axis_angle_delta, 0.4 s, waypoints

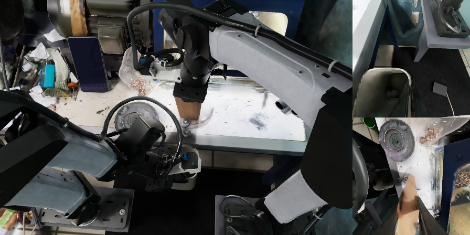R 253 -10 143, 13 12 -98, 98 -15 11, 22. L 94 -12 -6, -8 -73 -68, -100 2 9, 4. Camera -85 -8 680, 46 3 -89, 7 -100 0

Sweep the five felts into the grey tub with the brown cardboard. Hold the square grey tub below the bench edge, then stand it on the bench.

right position: -3.4 1.0 0.1; rotation: 0.31 0.95 0.07 8.3; gripper: 0.0
left position: 0.1 0.1 -0.2; rotation: 0.88 -0.39 -0.28 0.8; gripper: 0.0
